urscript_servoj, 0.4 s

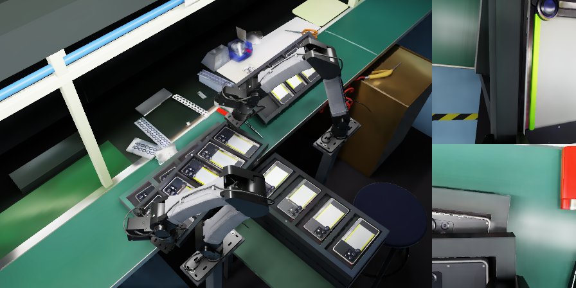R joints 44 111 71 -31 14 35, 320 -77 71, 37 4 -93, 12 -99 1, 16. L joints 47 62 29 -57 19 37, 123 403 82, 22 -21 -95, 15 -96 25, 18. Camera -356 670 1236, 44 -43 -79, -70 -71 -1
servoj([0.7720, 1.9410, 1.2334, -0.5407, 0.2438, 0.6087]) # right
rq_move(211) # right
servoj([0.8248, 1.0785, 0.4990, -0.9920, 0.3262, 0.6515]) # left
rq_move(205) # left

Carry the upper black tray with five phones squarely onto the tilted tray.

servoj([0.7660, 1.8815, 1.2642, -0.5898, 0.2627, 0.5856]) # right
rq_move(255) # right
servoj([0.8126, 1.0503, 0.5519, -1.0272, 0.3645, 0.6449]) # left
rq_move(255) # left
